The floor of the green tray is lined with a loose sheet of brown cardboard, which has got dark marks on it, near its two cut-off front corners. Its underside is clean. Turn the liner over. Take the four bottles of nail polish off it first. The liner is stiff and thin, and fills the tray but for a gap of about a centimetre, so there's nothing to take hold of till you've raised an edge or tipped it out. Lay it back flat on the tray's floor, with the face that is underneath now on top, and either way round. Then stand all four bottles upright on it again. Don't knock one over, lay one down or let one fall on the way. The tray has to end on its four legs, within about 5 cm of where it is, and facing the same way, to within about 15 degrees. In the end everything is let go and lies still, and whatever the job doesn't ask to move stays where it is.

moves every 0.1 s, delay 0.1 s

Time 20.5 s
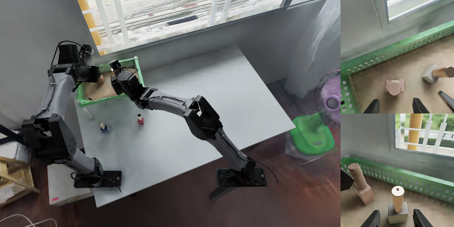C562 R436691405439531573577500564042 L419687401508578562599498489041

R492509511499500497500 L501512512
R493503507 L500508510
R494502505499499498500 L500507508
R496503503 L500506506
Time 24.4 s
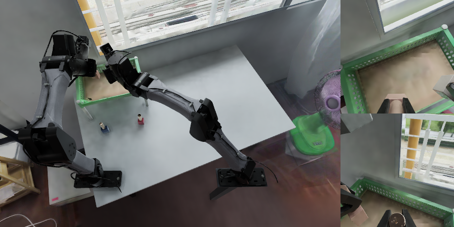C562 R436665401440532573577499564015 L422671396508577563599498490017

R496507501 L500502501
R497507502 L500502501
R497507502 L500502501
R497507502 L500502501
R497507502 L499502501
R497506502 L499502501
R497506502 L499501501
R497507502 L499501501
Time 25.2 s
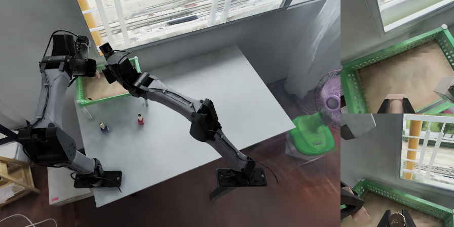C562 R436664401440531573577499564015 L422671396508577563599498490017

R498508501 L499501501
R499507501 L499502501
R500503500
hold
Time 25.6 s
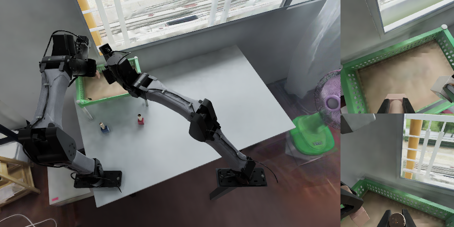C562 R435665401440532573577499564015 L422671396508577563599498490017

hold
R505491491501499502490 L503497493501500500490
R509480480502499503490 L506493486503501501490
R514467471502498505490 L510490478504501501490
R513447473505499509490 L510490479504501500490
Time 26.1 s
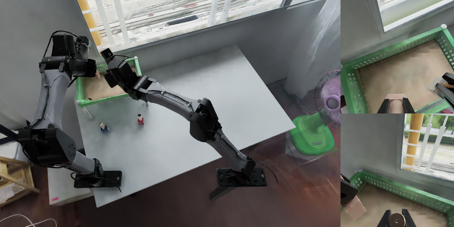C562 R436673400441537572577497564015 L422670394508577563599498490017

R516436469506499512490 L511493476503501500490
R519442468506501512490 L511501472
R522464467504502508490 L513509467
R521478467503502506490 L513510465
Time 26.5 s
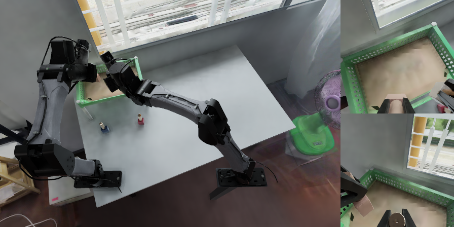C562 R438665390438533571575499567015 L425667387509574566599499488017

R520487469502503504490 L511511466498499500490
R522487472501503504490 L510513466497499500490
R523483473502504505490 L509515466496498499490
R525479473502504506490 L509517465495498499490
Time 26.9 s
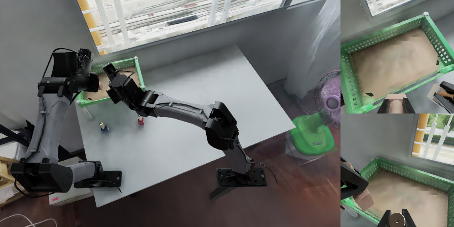C562 R441671380438536570574497567015 L429669377509574567599499487017

R527479474503505506490 L509517464495498500490
R529482476503505506490 L510517464495498500490
R533490482503505506490 L510522466495497500490
R535497487502505507490 L509526467496495500490
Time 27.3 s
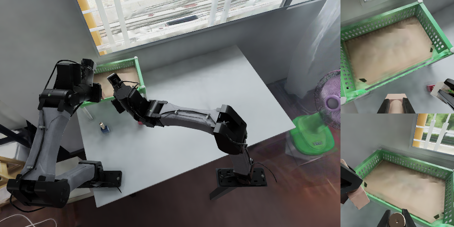C562 R447673371439537570575496566015 L432671368509575566599498488017

R535503495502506507490 L508532473496493500490
R533505501503506508490 L507535478496492500490
R531505505503505508490 L504537487497490501490
R530505508503505508490 L502537494499490501490
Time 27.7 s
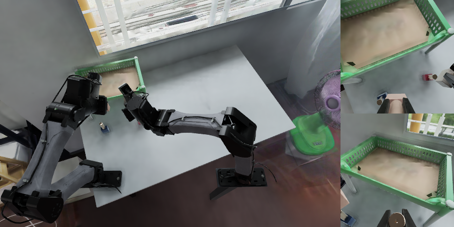C562 R456684367442538572576495565015 L436680359508578562599498490017

R530503511504506509490 L502534500502489501490
R531503513504506509490 L502531503504489500490
R531504512504505509490 L503529504505489500490
R530504511504505509490 L502529505506489499490
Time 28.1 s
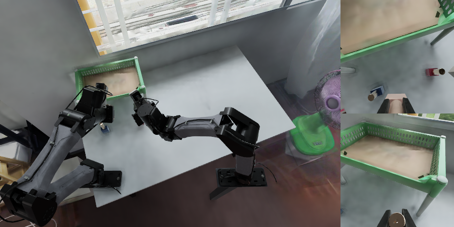C562 R465696369444538574579495562015 L439694356502580559600499498017

R528504510504504509490 L503529505506489500490
R527504509504504508490 L503529504506489500490
R525508509504503508490 L503529505506489500490
R524513509503503507490 L502531505505489500490
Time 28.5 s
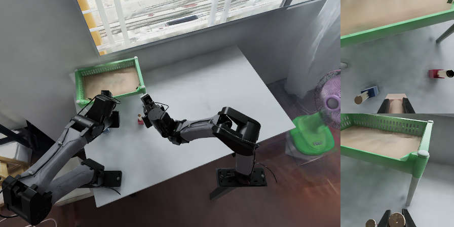C562 R473703371447537576581496559015 L441703356498580560600499503017

R520520508503502506490 L500534505504490500490
R515529506502501504490 L500535505503492500490
R510536503501500503490 L498534505504494500490
R506535501501499503490 L498533505504495500490
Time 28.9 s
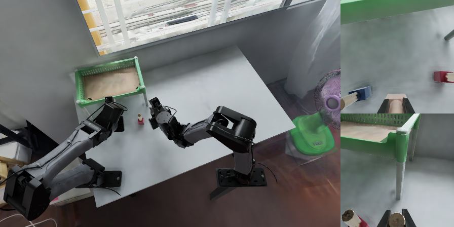C562 R479712373448534579583498556015 L442713356494580560599499510017

R504532500501499502490 L498530504504497501490
R504529500501499501490 L499527504503498501490
R504515501501499502490 L499518504503498501490
R505511500500499500490 L499512504503498501490
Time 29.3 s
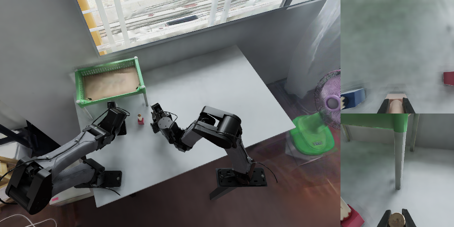C562 R479721373447531579583499556015 L442723356493580560599499512017

R507511499 L498507503504498501490
R507511498499499497490 L497507501503498501490
R507511498 L496508499
R507510498 L496507498
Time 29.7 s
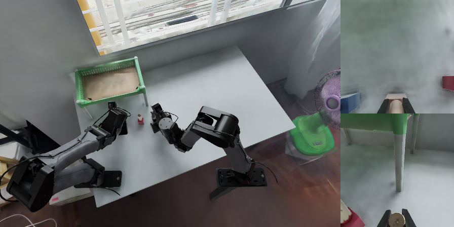C562 R479721374447529579583501555015 L442724357494578562599497513017

R507510498499499497490 L495507498
R507511498499499497490 L495508497
R506510498499499497528 L495507497500499502526
R505510499499499496528 L497505498500500502526
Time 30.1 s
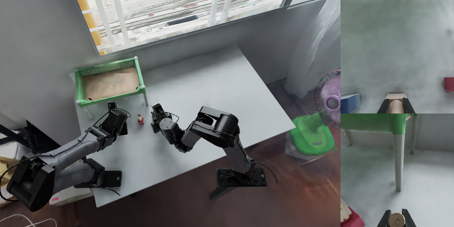C562 R480721373446528579583501556019 L442724358493577564599498514020

R504510499499499496522 L497505497499500501522
R501504500 L499502498
hold
hold
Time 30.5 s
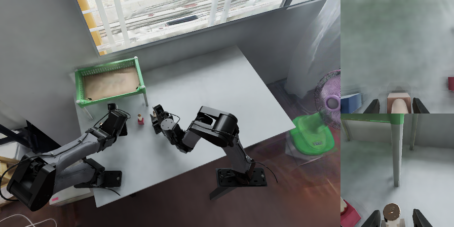C562 R481724373446531579583500556041 L441725357492577563599499514041

R499478496501500503500 L504480497503502498500
R499455493502500506500 L507460495506503496500
R501445490503500507500 L506451492504501497500
R501437490504500509500 L502450491500498499500
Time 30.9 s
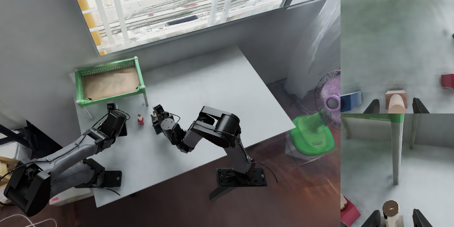C562 R482721373446531578582499557041 L443720356496574567599495511041

R501448489502500506500 L491464490492490500500
R502463488 L480476488486483499500
R501473490497500498494 L476481489486477496500
R498477492496500496494 L476484491487474493500
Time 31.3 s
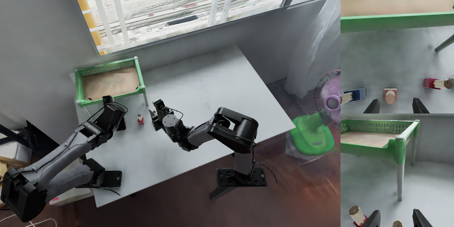C562 R481707370443527578581502558040 L443706357494575566598491519041

R493479495494500495491 L477486490488473491500
R486477497494500495494 L479484491489473489500
R482472497494499497491 L484481492490474488500
R482471496494498497494 L488482491490476487500
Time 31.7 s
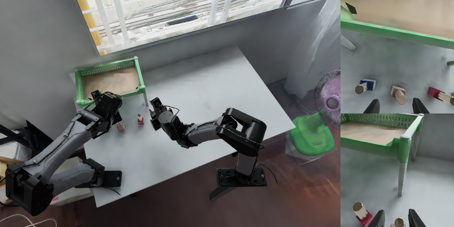C562 R480706370446537576581497559029 L436701358483581556588487545041

R482468494493498498490 L491483489490477487500
R481464493493497499493 L492484488489478486500
R481460492493497500491 L492484489489477486500
R482458492494497500494 L490484489489476486500
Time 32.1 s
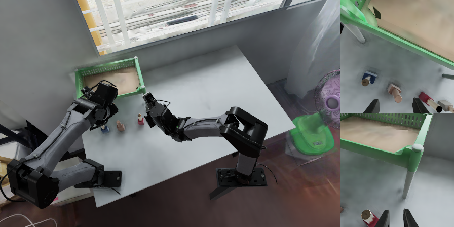C562 R475702370447545572579496561017 L433695360481586548574481564041

R481458493494497500493 L490486489489476486500
R481458493494497501500 L490487490488476486500
R479462497494497501500 L490490492488476486500
R478469500494497500500 L491492494488476485500
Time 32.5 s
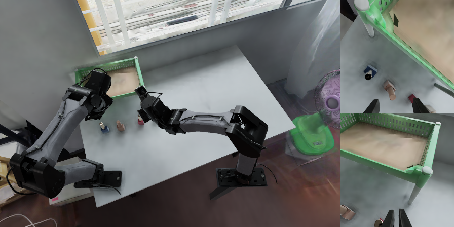C562 R469693371446550568577497563008 L429690362481590538554477581041

R476481505495498499493 L491495496489476485500
R477494510495499498493 L492496497489476485500
R479503512496499498500 L493498500489476485500
R480502516 L494499502489476485500
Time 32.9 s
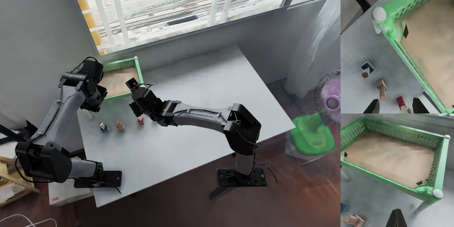C562 R461688373445553564575498566000 L425688366483594529530477593041

R481498520 L495500503489476484500
R479494522500501503500 L495500503489475484500
R479494522500501504500 L495502503489475484500
R480495520501500503500 L496504502489477485500
